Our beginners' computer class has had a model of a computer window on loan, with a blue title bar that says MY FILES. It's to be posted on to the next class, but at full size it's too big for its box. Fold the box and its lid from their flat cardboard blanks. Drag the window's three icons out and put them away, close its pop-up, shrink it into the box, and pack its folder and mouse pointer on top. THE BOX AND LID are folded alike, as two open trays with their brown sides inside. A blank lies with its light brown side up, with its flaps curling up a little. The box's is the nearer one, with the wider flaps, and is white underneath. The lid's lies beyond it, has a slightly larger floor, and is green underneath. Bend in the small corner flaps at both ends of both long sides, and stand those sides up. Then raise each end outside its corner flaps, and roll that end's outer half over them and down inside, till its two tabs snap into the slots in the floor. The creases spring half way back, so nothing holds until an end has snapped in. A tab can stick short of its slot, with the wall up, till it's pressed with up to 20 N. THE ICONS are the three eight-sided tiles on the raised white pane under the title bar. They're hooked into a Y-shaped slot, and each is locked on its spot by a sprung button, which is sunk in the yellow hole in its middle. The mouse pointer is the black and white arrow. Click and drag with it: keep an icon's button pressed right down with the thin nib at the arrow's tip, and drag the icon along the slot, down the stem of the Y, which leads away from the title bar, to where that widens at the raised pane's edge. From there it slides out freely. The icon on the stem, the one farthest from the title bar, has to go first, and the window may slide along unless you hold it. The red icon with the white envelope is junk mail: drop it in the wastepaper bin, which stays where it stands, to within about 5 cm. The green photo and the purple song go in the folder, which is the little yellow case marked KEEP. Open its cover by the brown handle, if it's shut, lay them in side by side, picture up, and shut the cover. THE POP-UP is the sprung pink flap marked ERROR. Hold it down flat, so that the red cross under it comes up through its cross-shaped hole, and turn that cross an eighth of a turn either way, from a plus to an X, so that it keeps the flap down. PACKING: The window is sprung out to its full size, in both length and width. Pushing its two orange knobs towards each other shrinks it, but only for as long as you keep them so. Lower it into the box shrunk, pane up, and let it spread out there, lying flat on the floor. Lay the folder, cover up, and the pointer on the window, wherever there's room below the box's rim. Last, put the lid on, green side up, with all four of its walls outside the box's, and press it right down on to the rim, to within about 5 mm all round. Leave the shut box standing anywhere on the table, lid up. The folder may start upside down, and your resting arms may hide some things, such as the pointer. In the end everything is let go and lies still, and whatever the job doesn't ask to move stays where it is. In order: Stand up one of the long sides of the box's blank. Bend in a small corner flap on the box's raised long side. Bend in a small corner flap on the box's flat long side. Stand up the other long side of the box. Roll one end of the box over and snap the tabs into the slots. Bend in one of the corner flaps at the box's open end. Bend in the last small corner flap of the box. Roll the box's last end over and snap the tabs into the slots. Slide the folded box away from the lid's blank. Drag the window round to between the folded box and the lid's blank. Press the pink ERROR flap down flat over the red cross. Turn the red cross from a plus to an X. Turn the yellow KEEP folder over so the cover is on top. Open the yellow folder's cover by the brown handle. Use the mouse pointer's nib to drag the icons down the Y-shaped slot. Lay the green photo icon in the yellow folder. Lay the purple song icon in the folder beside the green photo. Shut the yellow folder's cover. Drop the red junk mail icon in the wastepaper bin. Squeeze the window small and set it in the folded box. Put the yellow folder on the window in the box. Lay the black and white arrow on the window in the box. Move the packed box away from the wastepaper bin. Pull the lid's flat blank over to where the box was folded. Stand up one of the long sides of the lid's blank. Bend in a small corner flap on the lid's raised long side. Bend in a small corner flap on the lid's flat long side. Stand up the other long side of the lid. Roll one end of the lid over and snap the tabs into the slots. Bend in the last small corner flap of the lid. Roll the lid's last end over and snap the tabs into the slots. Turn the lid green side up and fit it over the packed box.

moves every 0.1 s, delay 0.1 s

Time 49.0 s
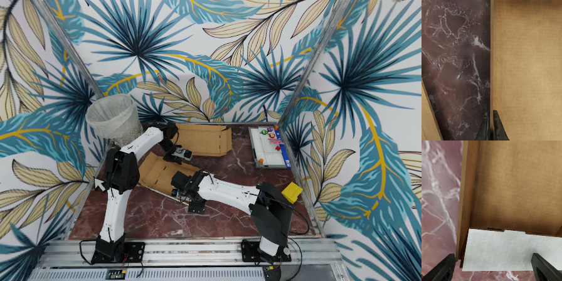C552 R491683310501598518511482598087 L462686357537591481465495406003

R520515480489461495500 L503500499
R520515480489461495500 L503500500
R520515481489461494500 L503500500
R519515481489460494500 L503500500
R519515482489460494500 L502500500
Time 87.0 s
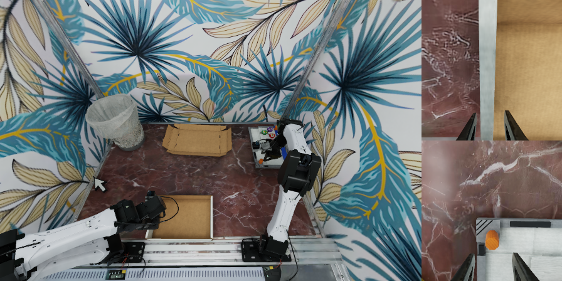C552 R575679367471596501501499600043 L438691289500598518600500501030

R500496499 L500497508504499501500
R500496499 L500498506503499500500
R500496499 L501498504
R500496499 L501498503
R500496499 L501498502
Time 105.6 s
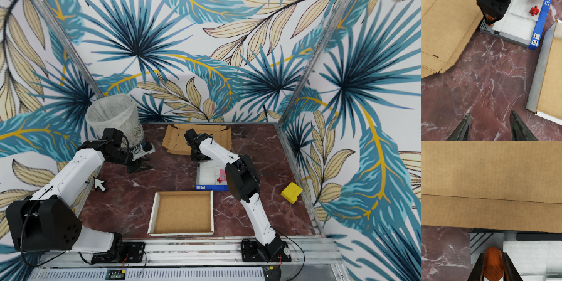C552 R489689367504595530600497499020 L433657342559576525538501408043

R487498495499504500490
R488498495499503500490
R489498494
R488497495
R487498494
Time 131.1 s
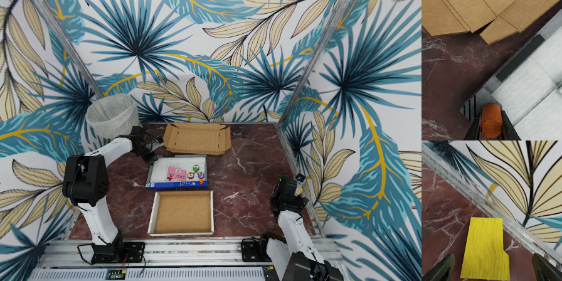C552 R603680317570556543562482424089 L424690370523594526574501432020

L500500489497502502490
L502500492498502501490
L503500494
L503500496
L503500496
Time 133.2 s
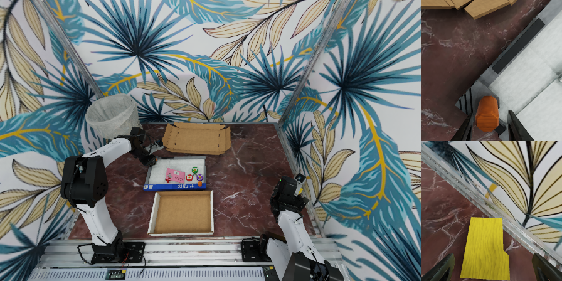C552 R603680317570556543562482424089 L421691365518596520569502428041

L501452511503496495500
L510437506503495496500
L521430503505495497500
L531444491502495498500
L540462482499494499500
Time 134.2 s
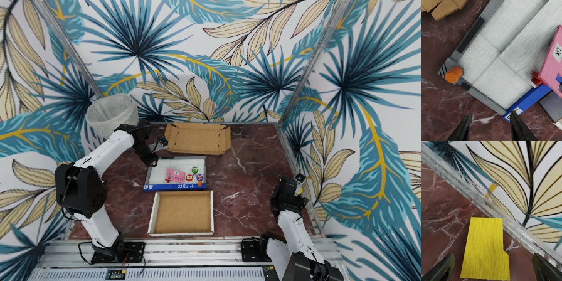C552 R603680317570556543562482424089 L430671351507600507568501427044

L536481490503491497500
L536481489502490498495
L536480489502489498495
L538479487501489498500
L537481491502490497500
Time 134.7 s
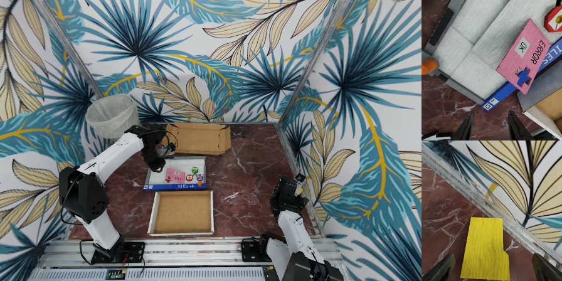C552 R603680317570556543562482424089 L440668341498600501568502427039

L530492495503489496500
L524503500503489495500
L521508503503490495500
L520510507504491494500
L520509512506491492500
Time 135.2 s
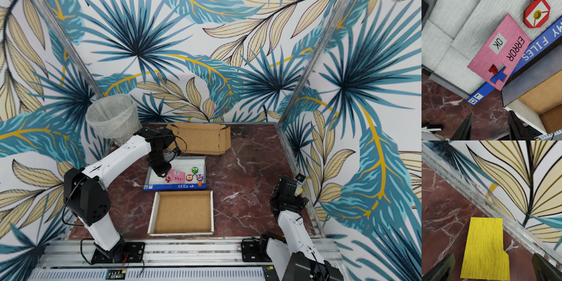C552 R603680317570556543562482424089 L445668334494600496570502428039

L519509514506492492500
L519508515507492491500
L520507515507493491500
L520508515507493491500
L520506515507493491500
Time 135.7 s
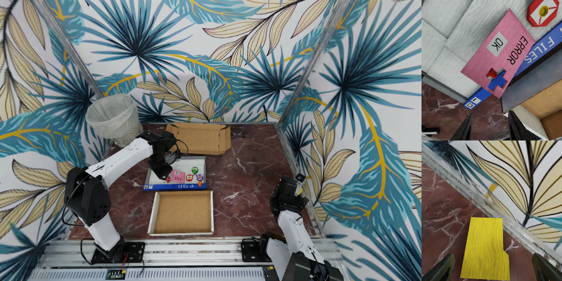C552 R603680317570556543562482424089 L445672334493600496570502429039

L520503516507493491500
L520500515507493491500
L520499515507493491500
L519499514506493492500
L519498513506493492500
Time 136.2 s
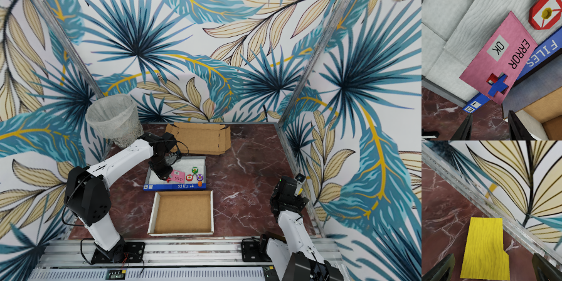C552 R603680317570556543562482424089 L445674334493600497570502429039

L519498513506493492500
L519498513506493492500
L519498513506493492500
L519498513506493492500
L519498513506493492500
L517498512505494492500
L514497510504495493500
L510497507502497495500
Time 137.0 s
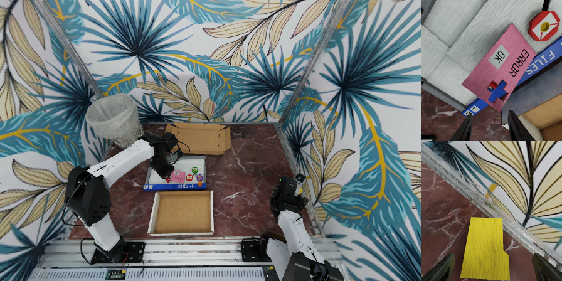C552 R603680317570556543562482424089 L447674336496600500573503432039

L508497505502498496500
L507497505501498496500
L507497505501498496500
L507497505501498497500
L506497505502499497500
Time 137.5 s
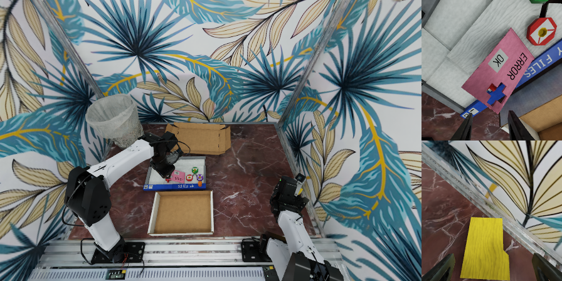C552 R603680317570556543562482424089 L448674336497600500574502433039

L506497505502499497500
L506498504501499497500
L506498504501499497500
L506498504501499497500
L506498504501499497500
L506497504501499497500
L506498504501499497500
L505498504
L505498504
L504498504
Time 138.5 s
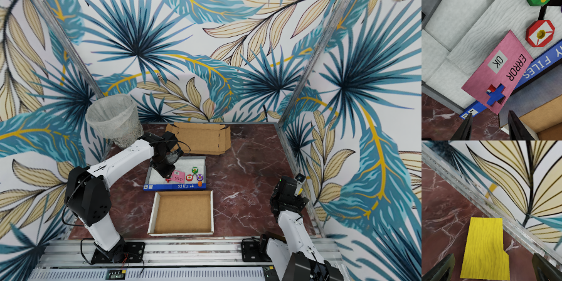C552 R603680317570556543562482424089 L449674337498600501574502433039

L504498504
L504498504
L504498504
L504498504
L504498503
L502499502
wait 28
L502507500
L503513500
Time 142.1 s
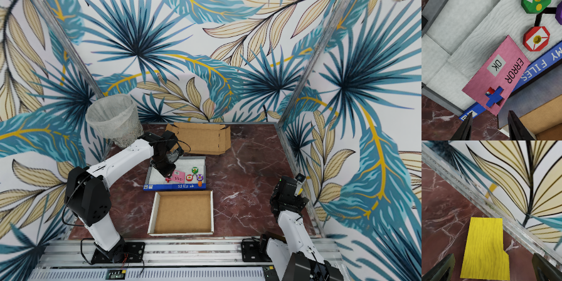C552 R603680317570556543562482424089 L450673338500600502575501434039

L501519500500501501500
L498524497
L494526495498501502500
L492525496
L492525496
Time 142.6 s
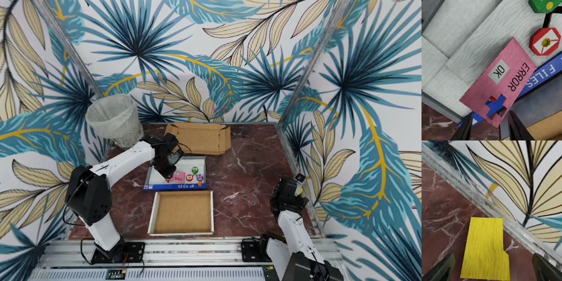C552 R603680317570556543562482424089 L449678338499600503575502434039

L493526495498502500500
L495525495498503500500
L497525495498503499500
L497520495497504500500
L498521494497504500500
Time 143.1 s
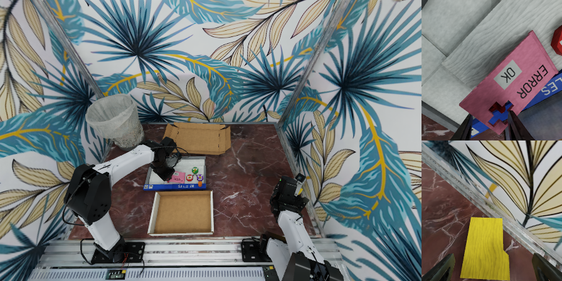C552 R603680317570556543562482424089 L446685338499600503577503436039

L499520494497504500500
L499521492496503500500
L499519492496503500500
L499520492496503500500
L499523491496503501500
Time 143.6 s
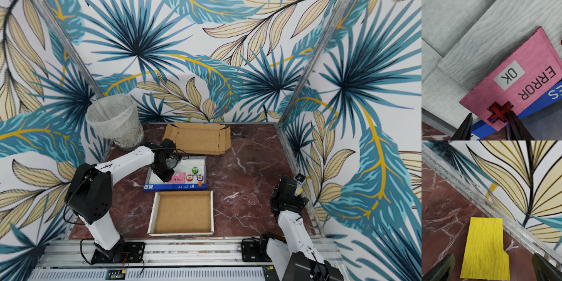C552 R603680317570556543562482424089 L446687338499600503576503435039

L499526491496503501500
L498527491496503501500
L498526491495503501500
L498526491495503501500
L498526491495503501500
L498526491495503501500
L498526491495503502500
L498526491495503502500
L498526491495503502500
L498526491495503502500
L498526491495503502500
L498526491495503502500
L498526491495503502500
L498526491495503502500
L498526491495503502500
L498526491495503502500
L498526491495503502500
L498526491495503502500
L498526491495503502500
L498526491495503502500
L498526491495503502500
L500500500500500500500
hold
hold
hold
hold
L500500500
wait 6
L500498499
L501496499
L503496498
L505496498500502500500
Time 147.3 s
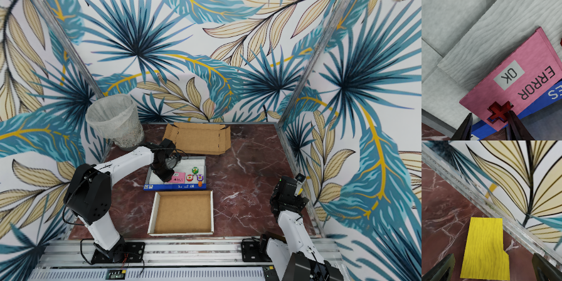C552 R603680317570556543562482424089 L446687338500600503576502435039

L506497497
L508497496499503500500
L510498495499504500500
L511498494499504500500
L510500494498504500500
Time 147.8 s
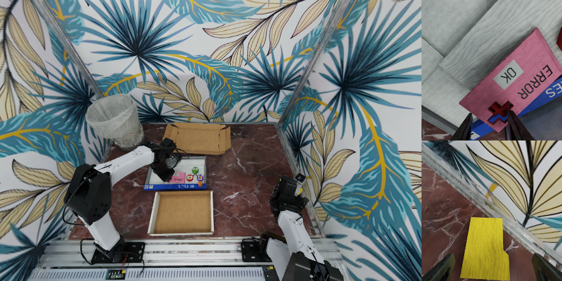C552 R603680317570556543562482424089 L446686338499600504576503435039

L508501494498503500500
L506502494498502500500
L505503494498502500500
L505503494498502499500
L505503494498502499500
L505503494498502500500
L505503494498502500500
L505503494498502499500
L505503494498502499500
L505503494498502500500
L505503494498502500500
L505503494498502499500
L505503494498502499500
L505503494498502500500
L505503494498502500500
L505503494498502500500
L505503494498502499500
L505503494498502499500
L505503494498502500500
L505503494
L505503494
L504503494
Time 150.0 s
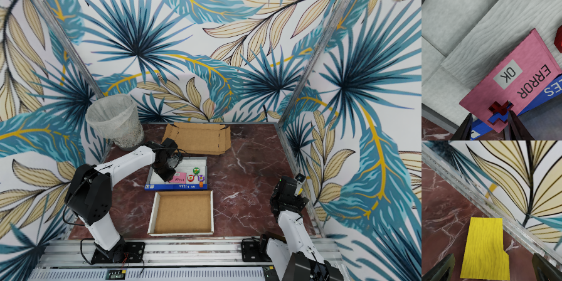C552 R603680317570556543562482424089 L448685338499600504575503434039

L504503495
L503503495
L502503495
L502503495
L505497496
L508491497
L511485497
L511482497
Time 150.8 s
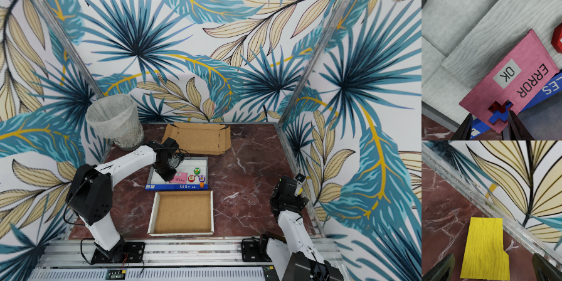C552 R603680317570556543562482424089 L449684338499600504573504432039

L509480497
L507480497
L504480496497498500500
L503478496497498500500
L501484495498498501500
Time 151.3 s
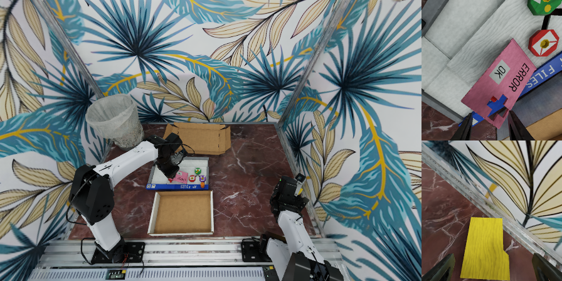C552 R603680317570556543562482424089 L454676339501600504572502431039

L497491494497498502500
L494498494497498502500
L494499496498498502500
L495498498499498502500
L495498498499498502500
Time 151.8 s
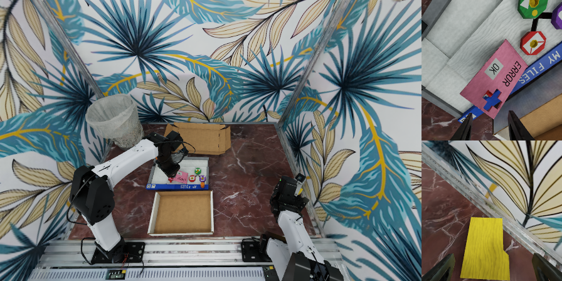C552 R603680317570556543562482424089 L455673338501600503572501431039

L495498499499497501500
L495498499
L495498499
L495498499
L495498499
L495498499
L495498499
L495498500
L496498500
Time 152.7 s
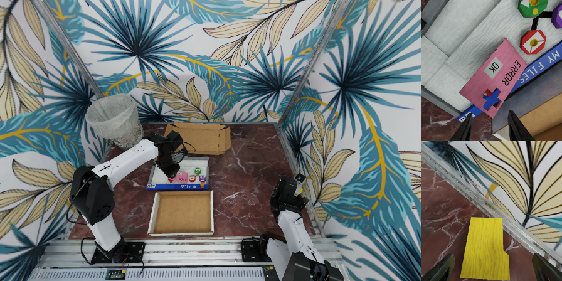C552 R603680317570556543562482424089 L455673337501600502573501432039

L497499500
L498498501
L498498501
L498498501
L498498501
L498498501
L498498501
L499498501
L499499501
L499499502
L499499502
L499499502
L499498502
L499499502
L499499502
L499499502
L499499502
L499499502
L499499501
L499499501
L501501501501501500500
L503504501501502500500
L504506501501503500500
L506509501500504500500
L504508501500504500500
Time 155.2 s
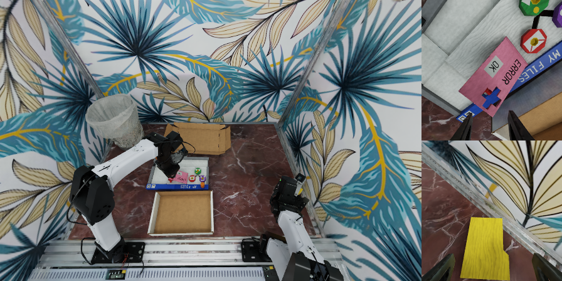C552 R603680317570556543562482424089 L455673337501600502573501432039

L503508500500503501500
L503508499499503501500
L502508498499503501500
L502508498499503501500
L502508498499503501500
L502508498499503501500
L502508498499503501500
L502508498499503501500
L501507498
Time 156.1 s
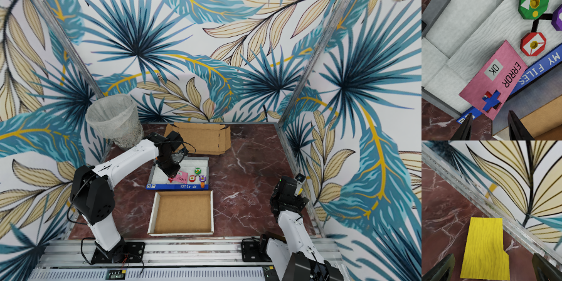C552 R603680317570556543562482424089 L455674338501600502573501431039

L500504499
hold
hold
L498507499
L496513499
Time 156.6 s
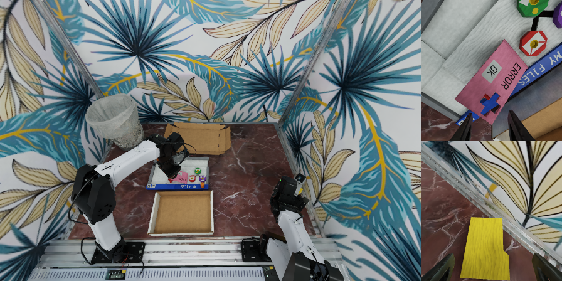C552 R603680317570556543562482424089 L455675337501600502572501430039

L493517499
L492517501
L493516502500499499500
L493515503
L493516503
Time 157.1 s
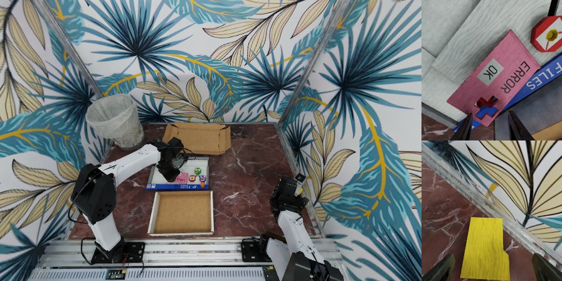C552 R603680317570556543562482424089 L453683336498600501571502429039

L493517502
L495512502500499499500
L497510502
L497510502
L497512501
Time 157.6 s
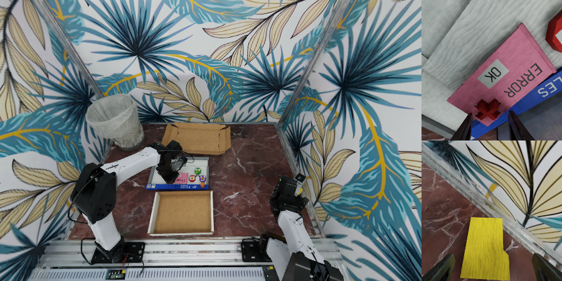C552 R603680317570556543562482424089 L451688336498600501571502429039

L497511501
L497510501498499500500
L497511501
L497512500
L497511500
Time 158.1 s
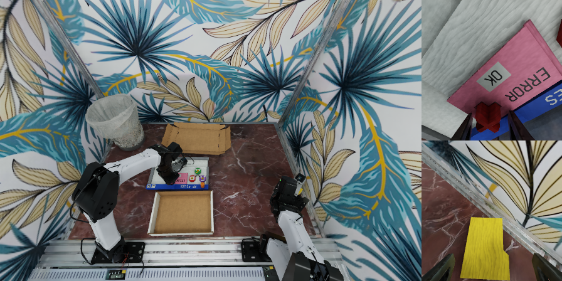C552 R603680317570556543562482424089 L451691336498600501570502429039

L497509500
L496509499
L496509498
L496509498
L496509498
L496509499
L496509499
L496509499
L496509498
L496509499
L496509498
L496509498
L496509499
L496509499
L496509498
L496509499
L496509498
L496509498
L496509498
L497508499
L497507500
L497507501499499499500
L498506502500499499500
L498505503
L499505503501499499500
L499505503501499499495
L499505503501499499495
L499505503501499499490
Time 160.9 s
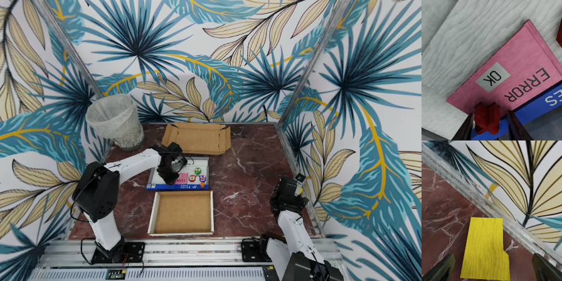C552 R603680317570556543562482424089 L451691336499600500570501429036

L498504504501499499492
L499504503501499499495
L500504501
L500504501
L500504501
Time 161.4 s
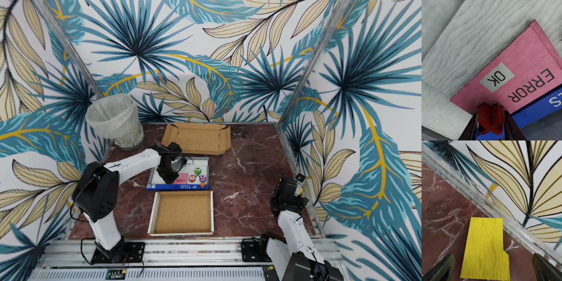C552 R603680317570556543562482424089 L450691336498600501570502429028

L500504501500499499495
L500504501500499499495
L501504501500499498490
L501504501500499498495
L501504501500499498495
